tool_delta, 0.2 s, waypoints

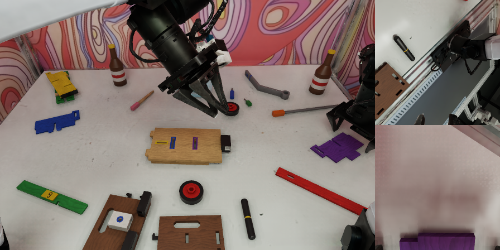R 427 481 459, 17 98 11, 50 1 -86, 87. L 42 259 323, 59 72 -37, 64 -69 -34, 21. Camera 495, -2 68 74, 100 3 0

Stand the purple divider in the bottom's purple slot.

R498500503500499499497 L500500500500500500501
